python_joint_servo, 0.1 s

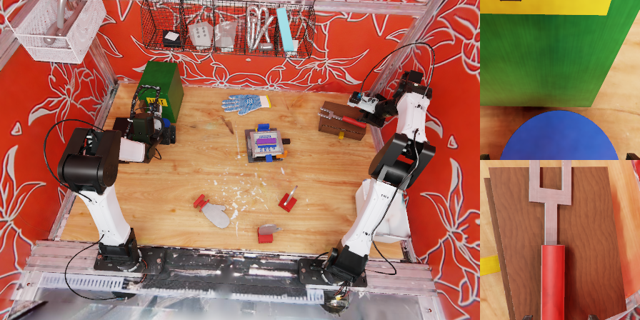R joints -23 141 137 -66 -26 -91, 538 -443 118, 44 30 -85, 88 -34 34, 34. L joints -1 111 48 30 1 0, 480 300 42, 83 -1 -56, -2 -100 0, 84. Camera -118 -13 857, 50 1 -86, 6 -100 2
right.servo_j([-0.395, 2.468, 2.384, -1.147, -0.455, -1.589])
right.gripper.move(0.034)
left.servo_j([-0.012, 1.942, 0.833, 0.518, 0.015, -0.003])
left.gripper.move(0.084)

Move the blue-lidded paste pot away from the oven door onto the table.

right.servo_j([-0.395, 2.479, 2.398, -1.173, -0.468, -1.593])
left.servo_j([-0.019, 1.967, 0.852, 0.540, 0.002, -0.013])
